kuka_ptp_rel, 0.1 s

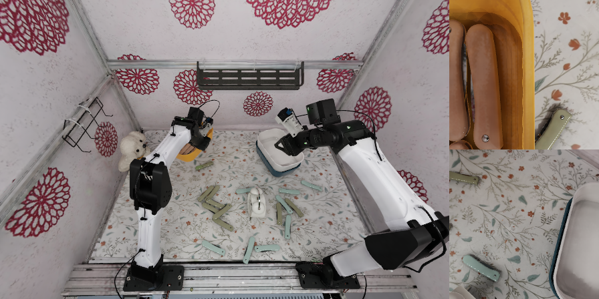R joints 16 91 100 -59 -16 -17, 380 -151 304, 53 42 -74, 62 -78 0, 39. L joints -15 126 119 -54 1 17, 519 161 140, 43 -15 -89, -51 -85 -11, 6. Camera -58 64 792, 64 -1 -77, -1 -100 1

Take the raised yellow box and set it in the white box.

R: PTP_REL {A1 2.30, A2 0.75, A3 1.71, A4 -0.60, A5 -0.28, A6 -0.27}
R: GRIP(39.9)
L: PTP_REL {A1 -0.46, A2 -3.59, A3 -3.25, A4 -0.96, A5 1.79, A6 3.51}
L: GRIP(0.0)
